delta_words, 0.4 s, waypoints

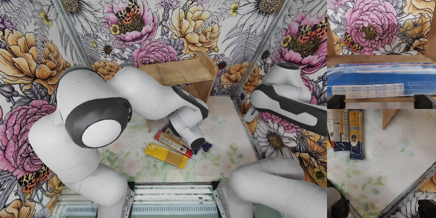R 449 562 444, 0 100 0, 67 0 74, 78. L 95 640 528, -19 34 92, 98 -1 20, 77. Camera 881, 0 76 65, 100 0 0

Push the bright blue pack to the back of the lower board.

R right 0 close 1 L right 3 down 12 near 1 ccw 1 tipleft 1 open 1
